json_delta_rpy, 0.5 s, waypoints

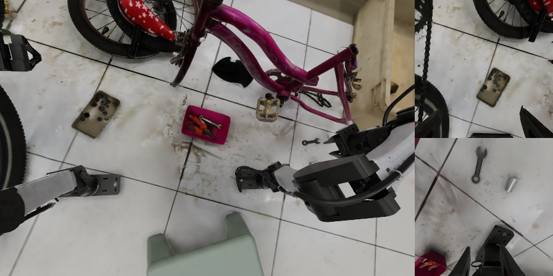R 94 -480 177, 4 3 -100, -92 -38 -4, 33. L 272 355 320, 48 0 -88, 1 -100 0, 92. Camera 3 0 721, 22 -14 -97, -3 -99 13

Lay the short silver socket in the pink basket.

{"right": {"position": {"x": -38.7, "y": -54.5, "z": -90.7}, "rotation": {"roll": -0.6, "pitch": 2.6, "yaw": -20.5}}, "left": {"position": {"x": 0.0, "y": -0.1, "z": 0.2}, "rotation": {"roll": 0.0, "pitch": 0.0, "yaw": -0.1}}}
